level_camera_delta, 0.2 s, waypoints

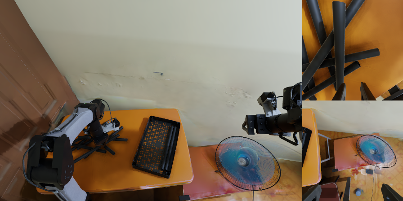R 410 510 342, 4 87 49, 100 -1 -6, 92. L -245 727 388, 4 100 -5, 66 -7 -75, 23. Camera 819, 0 73 69, 100 0 0

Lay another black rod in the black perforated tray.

R500500500 L481496500505505504499
